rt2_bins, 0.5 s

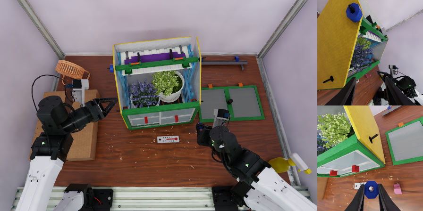R 247 -157 162, 75 28 -61, -3 -89 -45, 25. L 301 170 294, 60 -77 -24, -30 -49 82, 53. Camera 9 11 875, 42 0 -91, -2 -100 -1

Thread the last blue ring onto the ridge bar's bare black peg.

0 144 122 167 170 121 122 254 112 107 112 153 106 104 105
